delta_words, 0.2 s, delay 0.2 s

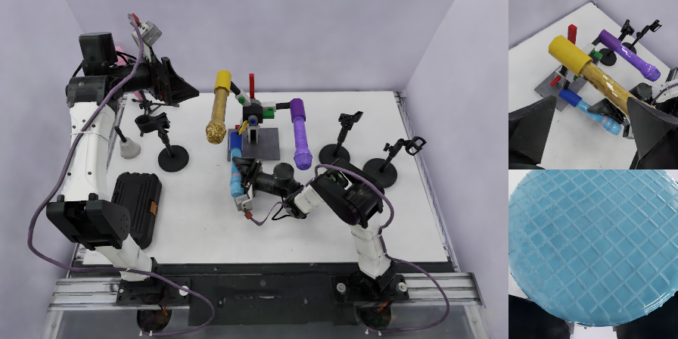R -69 834 516, -93 9 35, -6 -99 8, 33. L -172 539 561, 84 26 48, 55 -35 -76, 87. Camera 948, -1 86 51, 100 1 0

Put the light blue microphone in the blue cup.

R left 34 up 25 away 1 tipaway 1 cw 1 tipleft 6 close 33 L right 0 open 1
